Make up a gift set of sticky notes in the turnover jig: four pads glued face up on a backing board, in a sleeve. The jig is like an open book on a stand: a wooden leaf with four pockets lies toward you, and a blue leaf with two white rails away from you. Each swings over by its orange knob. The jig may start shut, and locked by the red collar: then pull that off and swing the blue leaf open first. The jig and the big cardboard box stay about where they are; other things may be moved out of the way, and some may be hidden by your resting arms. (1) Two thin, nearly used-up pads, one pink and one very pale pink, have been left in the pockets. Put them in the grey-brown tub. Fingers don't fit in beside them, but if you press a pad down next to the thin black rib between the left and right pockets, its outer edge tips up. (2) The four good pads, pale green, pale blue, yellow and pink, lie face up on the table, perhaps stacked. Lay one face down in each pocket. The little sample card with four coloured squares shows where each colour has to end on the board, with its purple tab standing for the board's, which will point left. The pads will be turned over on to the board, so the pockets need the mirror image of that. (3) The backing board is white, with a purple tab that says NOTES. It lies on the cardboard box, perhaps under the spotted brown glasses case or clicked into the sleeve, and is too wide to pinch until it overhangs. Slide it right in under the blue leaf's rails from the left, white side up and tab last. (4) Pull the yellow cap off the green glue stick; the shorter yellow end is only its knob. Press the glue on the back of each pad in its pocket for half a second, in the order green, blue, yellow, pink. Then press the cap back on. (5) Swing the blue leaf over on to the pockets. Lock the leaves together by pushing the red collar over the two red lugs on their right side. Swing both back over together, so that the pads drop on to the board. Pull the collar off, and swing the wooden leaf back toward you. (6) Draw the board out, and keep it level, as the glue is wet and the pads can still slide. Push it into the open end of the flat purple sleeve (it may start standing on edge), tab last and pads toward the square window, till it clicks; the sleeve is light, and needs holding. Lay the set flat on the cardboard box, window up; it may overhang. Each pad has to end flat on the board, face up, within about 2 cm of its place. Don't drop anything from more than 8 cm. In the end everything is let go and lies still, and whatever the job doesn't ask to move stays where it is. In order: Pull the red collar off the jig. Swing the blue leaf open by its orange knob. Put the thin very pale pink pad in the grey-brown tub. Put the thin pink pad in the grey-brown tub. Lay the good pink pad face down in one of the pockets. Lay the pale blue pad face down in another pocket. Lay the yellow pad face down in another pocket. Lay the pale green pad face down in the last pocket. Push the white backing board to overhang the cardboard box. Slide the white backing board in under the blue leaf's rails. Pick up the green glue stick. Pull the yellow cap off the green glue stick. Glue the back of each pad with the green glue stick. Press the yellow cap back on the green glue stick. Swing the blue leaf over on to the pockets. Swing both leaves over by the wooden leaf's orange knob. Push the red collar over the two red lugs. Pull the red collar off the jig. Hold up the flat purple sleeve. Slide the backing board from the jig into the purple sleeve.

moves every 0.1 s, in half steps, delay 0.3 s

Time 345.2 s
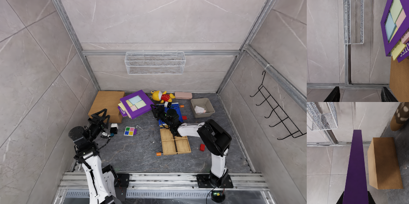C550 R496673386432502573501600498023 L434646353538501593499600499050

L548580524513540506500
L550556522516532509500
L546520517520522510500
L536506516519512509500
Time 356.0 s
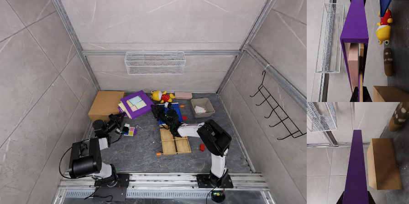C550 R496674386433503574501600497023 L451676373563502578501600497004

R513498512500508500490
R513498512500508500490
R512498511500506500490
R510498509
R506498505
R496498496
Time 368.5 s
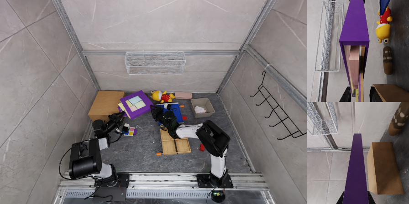C550 R495674385439502579501600498023 L450676373562503578500600496024

hold
hold
hold
hold
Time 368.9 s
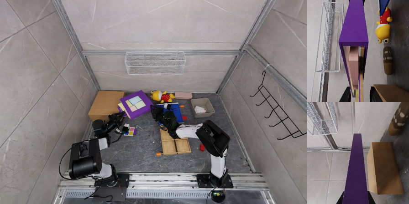C550 R495674385439502579501600498023 L450676373562503578500600497024

hold
L501500499
L501502496
L506508490501502499500
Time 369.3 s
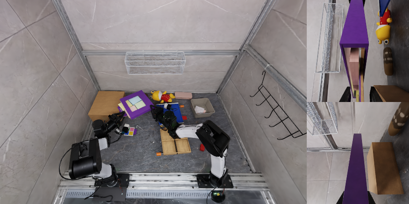C550 R495674385439502579501600498023 L451676372563503578500600497024

L510514482
L514518481499504499500
L516520485497506497500
L518514495
L518514500
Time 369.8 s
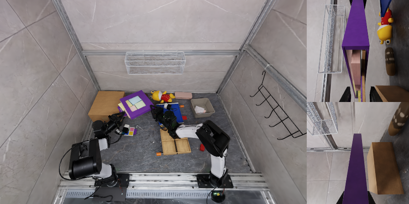C550 R495674385439502579501600498023 L451675371563501578499600499024

L523520504493502496500
L519522509491498498500
L513520512493496496500
L509518514493494496500
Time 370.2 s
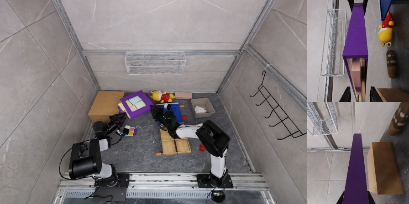C550 R495674385439502579501600498023 L453675370565500576498600502024

L507518514493494496500
L506516511493496496500
L501514511493496496500
L499514510493496496500
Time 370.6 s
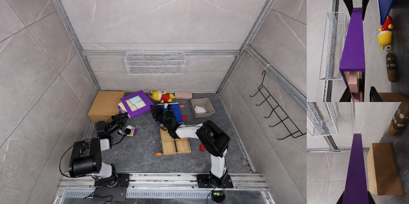C550 R495674385439502579501600498023 L456676371566500575499600501024

L492514506493496496500
L485514502493496496500
L466514494491496498500
L448514486491496498500
L435516477491498498500
L441516467491502498500
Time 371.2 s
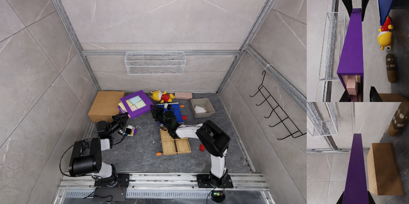C550 R495674385439502579501600497023 L456676371566500575499600501024

L453510475489504501500
L464502484485506502500
L477482511478504507540
L479466535472500510540
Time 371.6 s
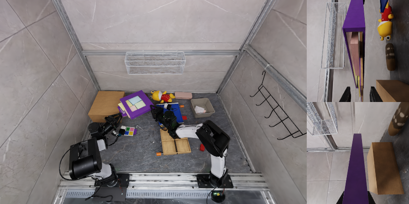C550 R495674385439502579501600497023 L444675369562500578498600501024

L483468546465496512521
L483484549458492511500
L486514549454490507500
L492528549458490505500
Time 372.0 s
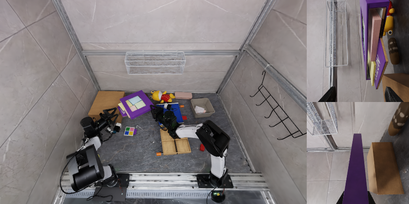C550 R495674385439502579501600497023 L439666372562505578491600500064

L495548551465490501500
L496556553470492498500
L499548547479494497500
L497532543486494498500
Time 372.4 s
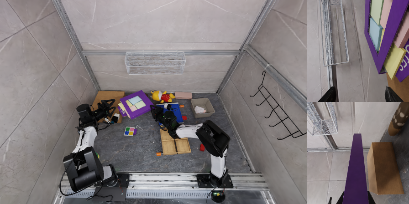C550 R495674385439502579501600497023 L437658380560517578484598490064

L499520528490496499500
L497514519493496499500
L497514513493496499500
L498516511493496499500
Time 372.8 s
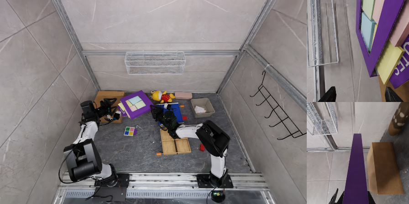C550 R495674385439502579501600497023 L437663386559523577485597482064

L499516510491498498500
L499514510491498498500
L499514507494498498500
L500512503
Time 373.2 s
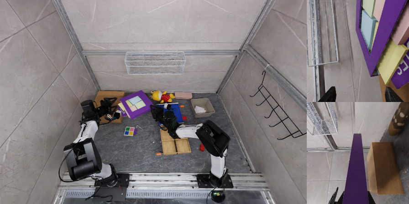C550 R495674385439502579501600497023 L437663387558524578484597482064

L500508500
L500506500
L501506499
L501504499
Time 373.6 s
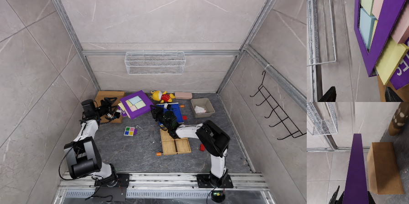C550 R495674385439502579501600497023 L437664388557525578485597480064

hold
hold
hold
hold
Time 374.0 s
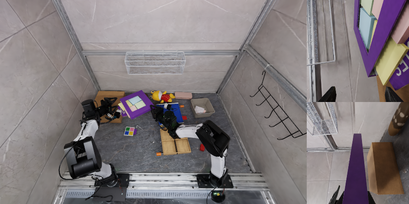C550 R495674385439502579501600497023 L437665388557526578486597479064

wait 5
L500500500
L501502499
L504508498
L506512500
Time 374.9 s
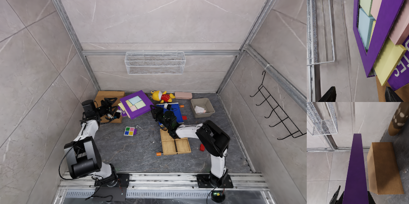C550 R495674385439502579501600497023 L437665388557526578486597479064

L510508504
L512504508
L512500511
L511502512
